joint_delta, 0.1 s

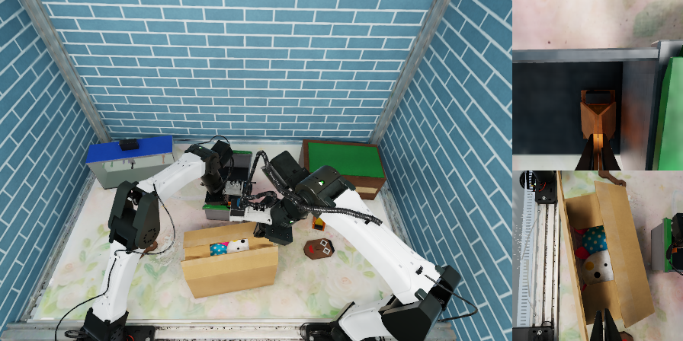R joints 40 79 90 -79 -22 -45, 181 -71 261, 1 50 -87, 100 -2 0, 0. L joints -30 133 117 -67 12 64, 397 35 61, -1 -24 -97, -100 7 -1, 6. Camera -132 -48 875, 64 -2 -77, -1 -100 2

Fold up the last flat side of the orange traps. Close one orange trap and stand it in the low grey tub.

R510493501530470518500 L500500500500500500494
